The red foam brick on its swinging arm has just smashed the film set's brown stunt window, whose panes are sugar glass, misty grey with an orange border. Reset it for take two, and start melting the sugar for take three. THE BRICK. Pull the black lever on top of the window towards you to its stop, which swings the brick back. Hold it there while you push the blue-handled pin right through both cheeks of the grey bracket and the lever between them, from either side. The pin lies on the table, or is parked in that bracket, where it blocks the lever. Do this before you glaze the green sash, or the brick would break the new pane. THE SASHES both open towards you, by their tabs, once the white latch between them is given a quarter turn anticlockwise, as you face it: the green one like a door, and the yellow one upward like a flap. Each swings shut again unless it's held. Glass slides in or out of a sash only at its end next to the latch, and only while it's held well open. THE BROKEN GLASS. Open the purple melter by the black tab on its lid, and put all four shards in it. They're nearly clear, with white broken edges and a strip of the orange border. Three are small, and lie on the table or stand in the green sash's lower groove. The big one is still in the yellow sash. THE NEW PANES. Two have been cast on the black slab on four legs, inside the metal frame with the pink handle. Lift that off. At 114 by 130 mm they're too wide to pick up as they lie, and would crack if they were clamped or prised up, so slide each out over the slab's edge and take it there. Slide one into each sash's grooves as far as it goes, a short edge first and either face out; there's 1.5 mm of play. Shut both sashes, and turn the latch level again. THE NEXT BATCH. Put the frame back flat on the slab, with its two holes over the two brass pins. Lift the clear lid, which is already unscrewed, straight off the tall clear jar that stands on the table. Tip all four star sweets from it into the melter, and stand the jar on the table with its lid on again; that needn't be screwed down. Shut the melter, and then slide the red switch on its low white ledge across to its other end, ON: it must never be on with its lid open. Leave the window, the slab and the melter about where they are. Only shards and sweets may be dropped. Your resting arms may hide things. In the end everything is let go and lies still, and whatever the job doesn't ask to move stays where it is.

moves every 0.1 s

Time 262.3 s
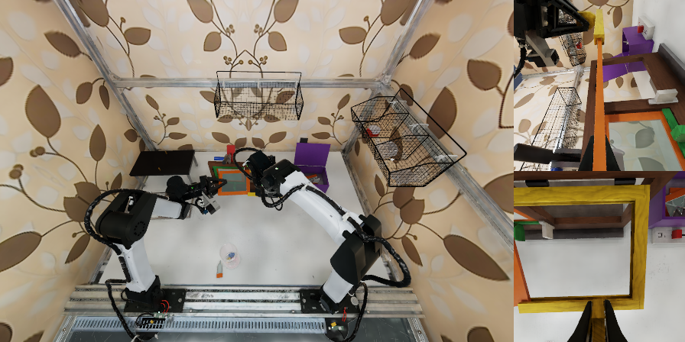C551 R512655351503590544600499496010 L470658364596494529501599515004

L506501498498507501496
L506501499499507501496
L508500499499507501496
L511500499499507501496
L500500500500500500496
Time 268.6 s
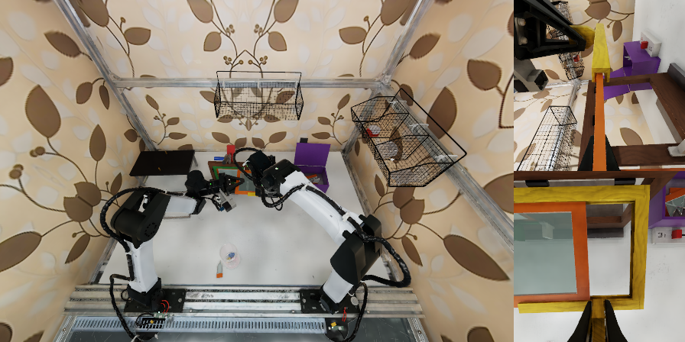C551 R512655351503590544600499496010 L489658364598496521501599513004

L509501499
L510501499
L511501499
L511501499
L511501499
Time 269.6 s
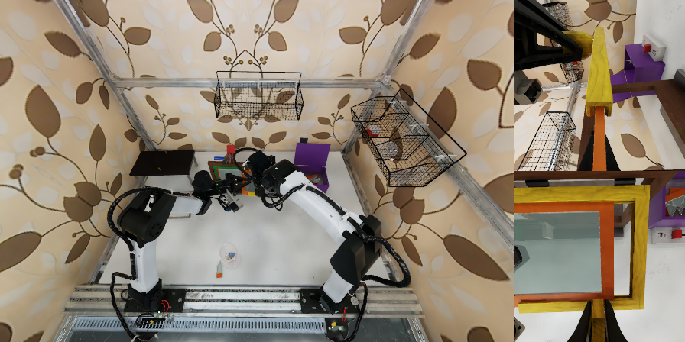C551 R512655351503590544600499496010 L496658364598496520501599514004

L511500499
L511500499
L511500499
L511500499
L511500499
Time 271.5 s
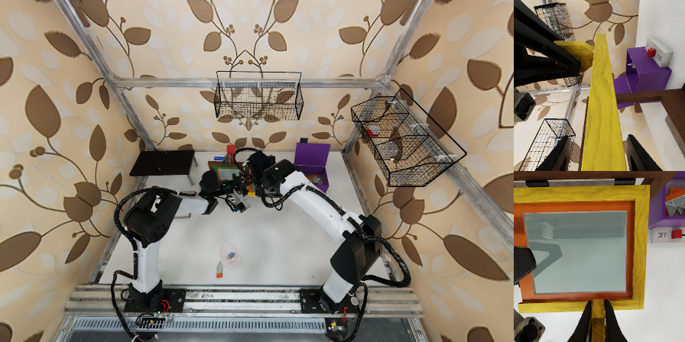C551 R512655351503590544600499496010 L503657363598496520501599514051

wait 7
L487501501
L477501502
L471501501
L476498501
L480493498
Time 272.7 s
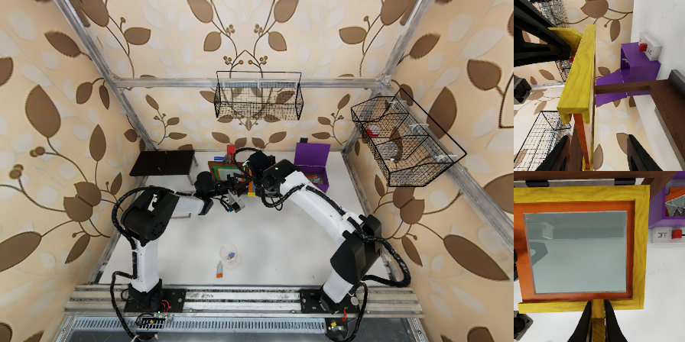C551 R512655351503590544600499496010 L496661365597497522500599512051

L484490495502502499500
L483489495502502499500
L482487497
L484485497503502499500
L486485496503502499500
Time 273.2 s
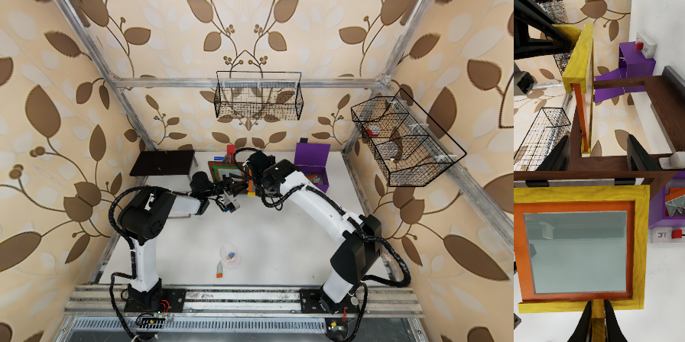C551 R512655351503590544600499496010 L492661365598498521500599511051

L487486495502502499500
L486488495
L488488495
L491487496
L494487496502501498500
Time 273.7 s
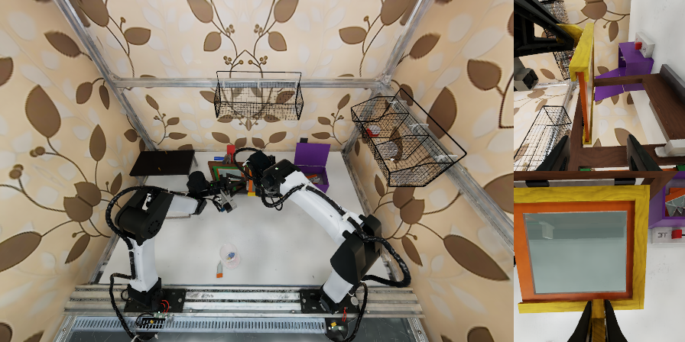C551 R512655351503590544600499496010 L489661365598498521500599511051

L495486496502501498500
L495487496
L495488496
L495489496
L495489496
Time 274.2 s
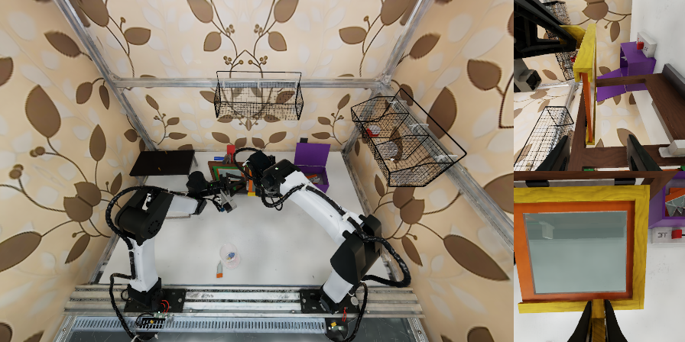C551 R512655351503590544600499496010 L489661365598497520501599513051

L495490496
L495489497
L495489497
L495489497
L495489497
L495489497
L496490497
L497493498
L499497499
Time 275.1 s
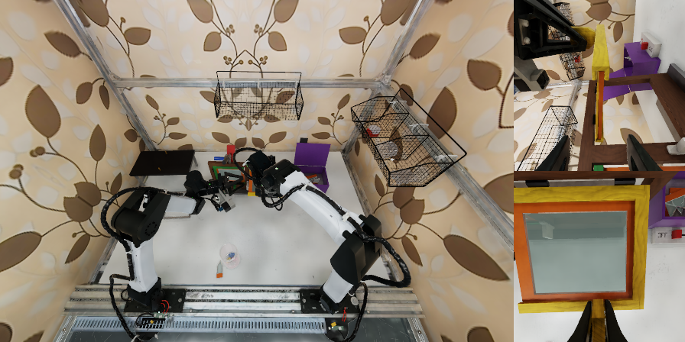C551 R512655351503590544600499496010 L488658364598496520502599513051

hold
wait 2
R499508499507500500500 L486502498494495499500
R499516498515501500500 L473504496487490497500
R499528502521501499500 L462504496483486496500
R499535507523501500500 L459500499482484494500
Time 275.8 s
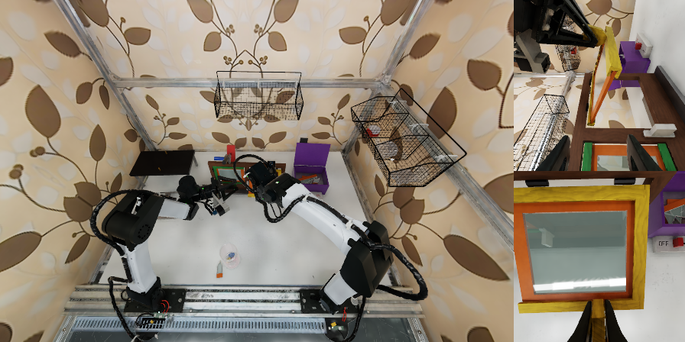C551 R512659351503581558600499495010 L479660361596498528503600500051

R499538514523501500500 L460498501482484494500
R499542519523500500500 L460499501481484493500
R500544526522500499500 L460501501480483494500
R501544531522501498500 L460503500480483494500
R501539537523501498500 L460504500479483494500
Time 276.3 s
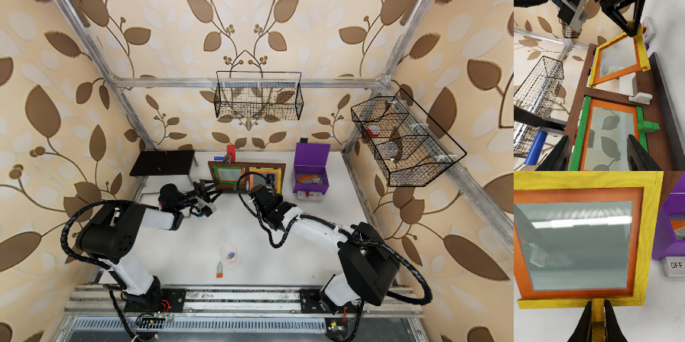C551 R513672357505560580600499495010 L463659359588500547512597479051

R501536541524501498500 L459507500477483494500
R500527541524499499500 L459510500476483494500
R500520540523498500500 L459513500475484494500
R500513534519497500500 L459515499475484494500
R499509530517497500500 L459517498474484494500
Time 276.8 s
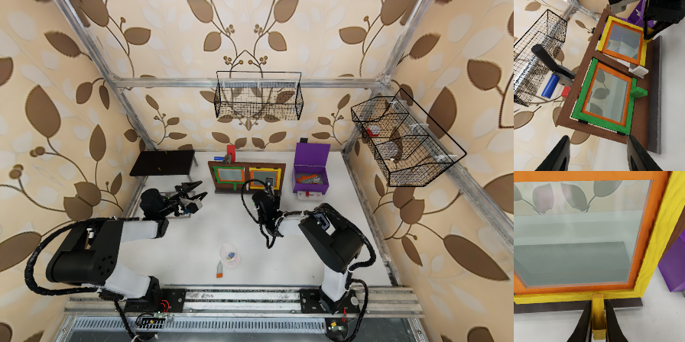C551 R513682371508536593600498493011 L446659358577507564525588460051

R499505519511497500500 L473516498479489496500
R499503511507497500528 L476516498480490496500
R499502506504497500528 L477518497481491496500
R500504504502497500517 L474517497482490497500
R502510502 L482514498486493498500
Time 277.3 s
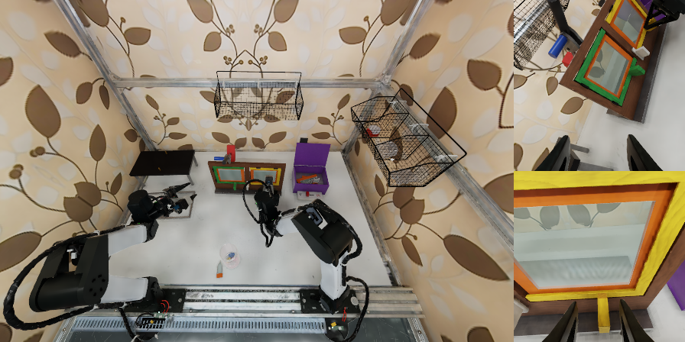C551 R512680375506527596600502494038 L435660357568515571536578449051

R502513501498498498500 L487514498487494498500
R503515500497498497500 L488513498488495498500
R504515500497498497500 L487510499489494498500
R504515500497498497500 L488508500491495499500
R504515500497498497500 L489507500492495499500
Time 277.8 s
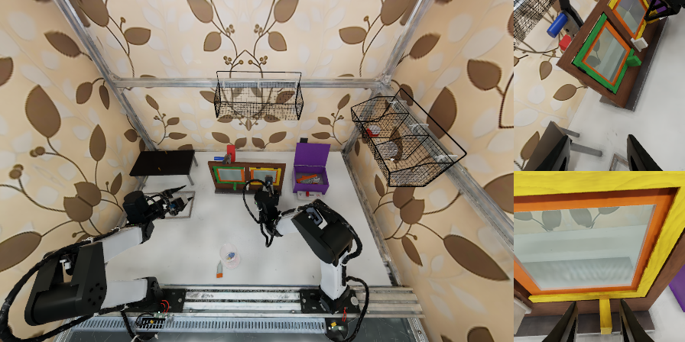C551 R512679375505526596600502494038 L430663355565522573541571443051

R504515500497499497500 L489506501493495499500
R504515500497499497500 L489504502493495499500
R504514500497499497500 L490503502494496499500
R504513500498499497500 L493502503496497500500
R504513500498499497500 L495500504
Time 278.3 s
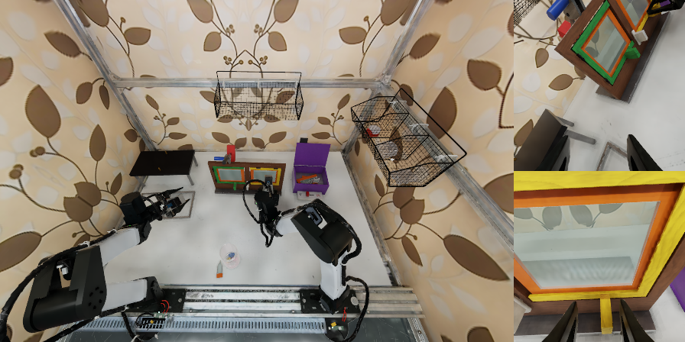C551 R512680375504527596600502495038 L427665354562526574545566440051

R505513500498499497500 L498498505
R505513500497499497500 L498497505
R505513499497499498500 L497497505
R505513499497500498500 L498497506
R505513499497500498500 L498497506
R505513499497500497500 L498497505
R505513499497500497500 L498497505
R505513499497500498500 L498497505
R505513499497500498500 L498497506
R505513499497500498500 L498497506
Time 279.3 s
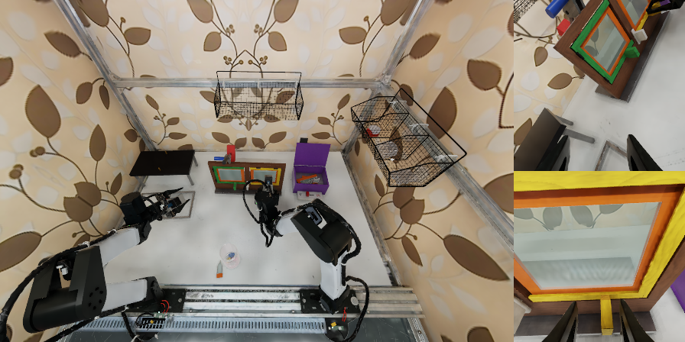C551 R512680375504526596600502495038 L427665354562526574545566440051

R505513499497500497500 L498497505
R505513499497500497500 L498498504
R505513499497500498500 L498498504
R504512499498500498500 L499498504
R504512499498500498500 L498497504
R504511499498499498500 L498497504
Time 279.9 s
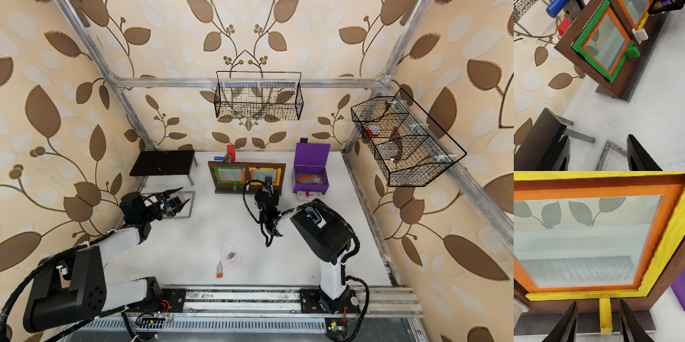C551 R512681375504527596600501495038 L427665355561526574545566439051

R504510499 L499497504
R504509499 L498497505
R504509498 L498497505
R504509498 L499497505
R504509498498500498500 L499497504
R504509499 L499497504
R504509499 L499497504
R504505484 L499497504
R504500470 L499497504
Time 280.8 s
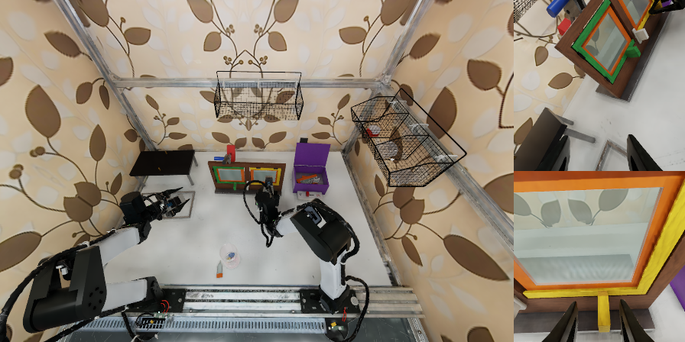C551 R513682373504528596600500496038 L427665355561526575545566440051

R495498467 L499498504
R482488472 L499499502
R470490486502502501500
R467496495502504500500 L500502501
R467498502502505501500
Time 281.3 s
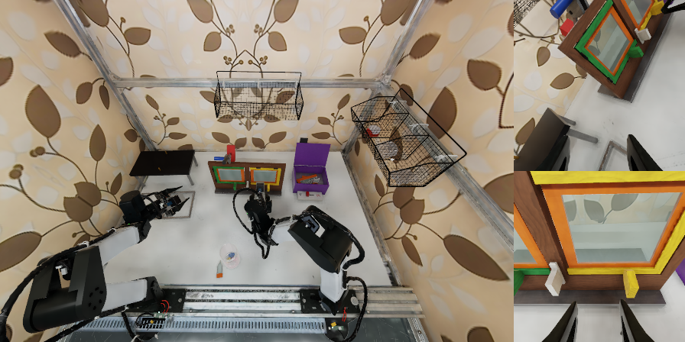C551 R501678366501526597600501498038 L427664355561526575545566440051

R467508504500505499500
R469513503499504497500
R473512503499504497500 L500502500
R485512510499504498500 L500502500
R497512515499504498500 L500502500
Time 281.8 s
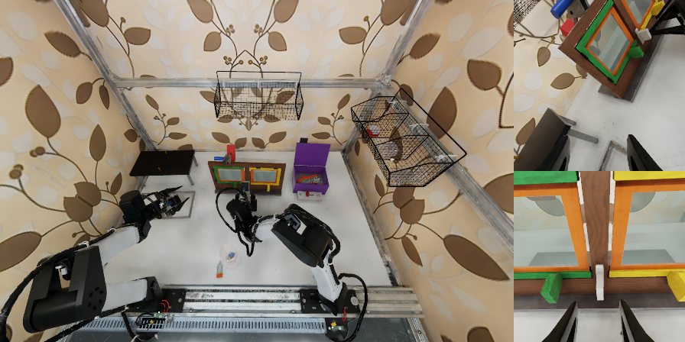C551 R487680368502524597600501498038 L427664356561526575545567440051

R504512515499503498500 L500502500
R506512515499503497500 L500502500
R506510515499502498500 L500502500
R502508514 L500502500
R501507513 L500502500
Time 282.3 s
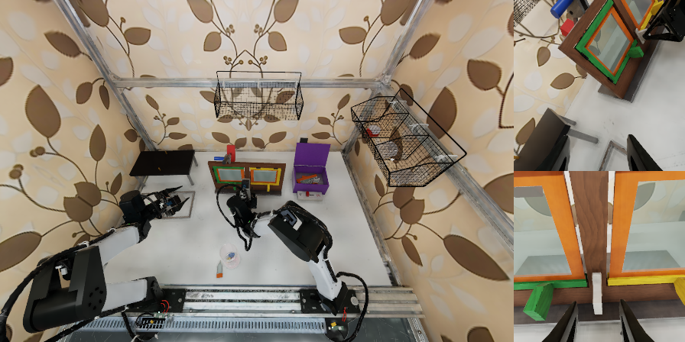C551 R489682373505524597600501494038 L427664356561526575545566440051

R500508512 L500502500
R500508512
R501508511
R500507510
R500506507499499498495
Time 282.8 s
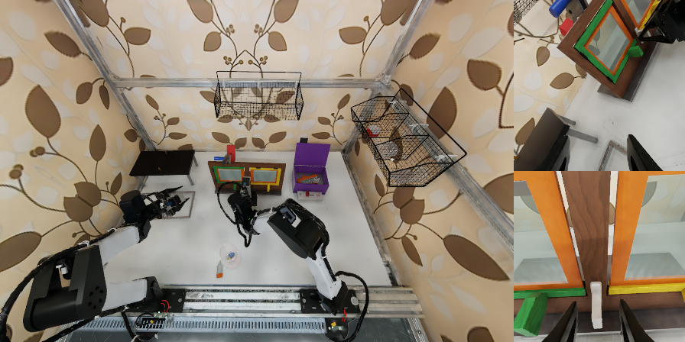C551 R489683376505525597600501494037 L427664356561526575545567440051

R499506505499499498495
R500506504499499498494
R500506503499499499494
R500506503499499499494
R500506503499500499494
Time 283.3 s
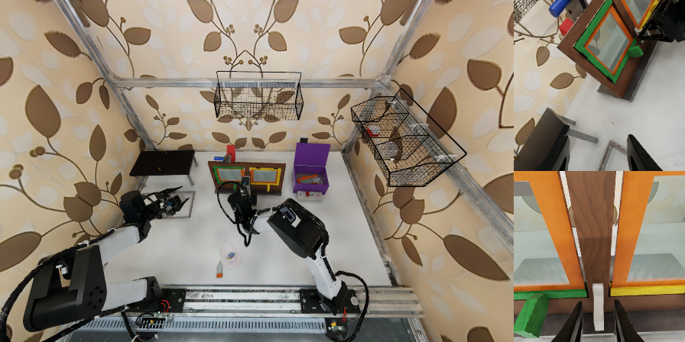C551 R488683376505525597600501495027 L427664356561526575545567440051

R501506503499500499494
R501506503499500499494
R501506503499500499494
R501506503499500498494
R501506503499500499494
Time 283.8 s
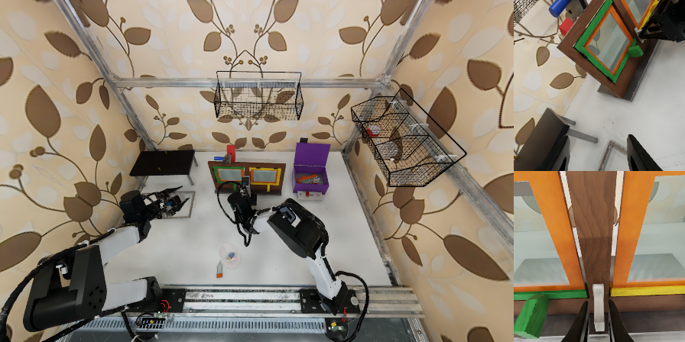C551 R488683377505525597600501495016 L427664356561526575545567440051

R501506503499500499494
R501505502499500499495
R501505502500500499495
R501505502500500499495
R500505502500499499495
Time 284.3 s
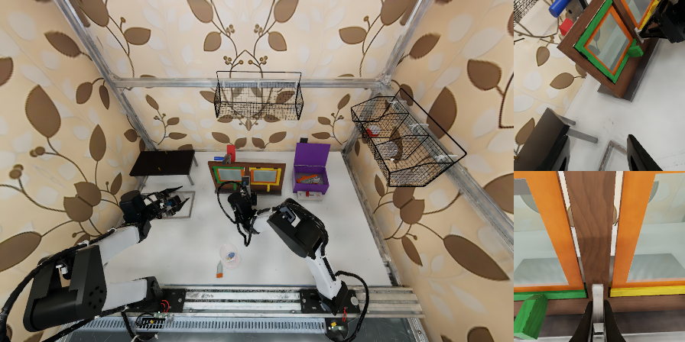C551 R489683377505525597600500495008 L427664356561526575545567440051

R500505502499499499495
R500505502499500499495
R500505502500504518507
R500505502501509537500
R500505502502513553500
